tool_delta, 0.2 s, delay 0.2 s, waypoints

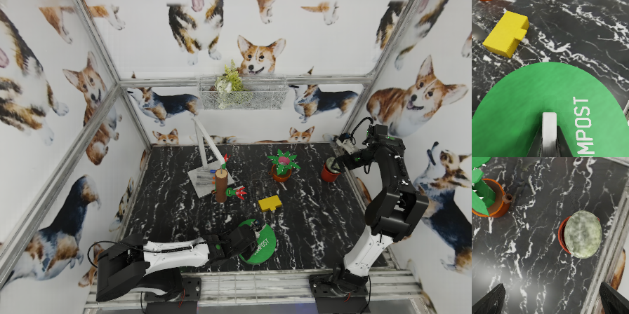R 461 691 563, -20 88 42, 92 3 39, 93. L 64 808 283, 55 71 43, 62 0 -78, 12. Camera 893, -1 75 66, 100 1 0

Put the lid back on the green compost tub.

R500501500500500500501 L500500500499499501528
